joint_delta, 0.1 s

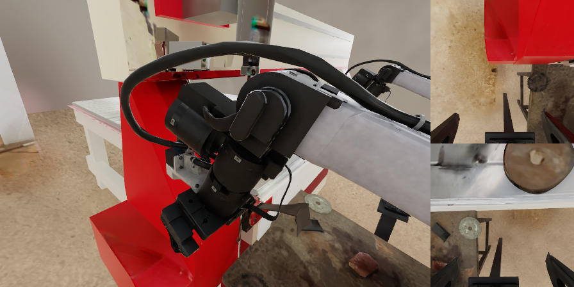R joints -14 76 99 -86 -7 -11, 266 -471 356, 47 1 -88, -2 -100 -2, 92. L joints 12 77 99 -85 6 11, 270 466 354, 46 0 -89, -1 -100 0, 92. Camera 74 638 605, 64 -68 -37, -73 -69 0

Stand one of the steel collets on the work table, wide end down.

R528499487518509518500 L471494489511495481500
